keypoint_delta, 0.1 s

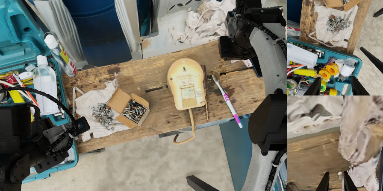R 274 803 286, 0 100 0, 100 0 6, 24. L -209 643 20, 11 96 25, 46 17 -87, 50. Camera 818, 0 98 19, 100 0 0

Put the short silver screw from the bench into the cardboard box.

R500519502495500490504501491 L500500500500500500500500500
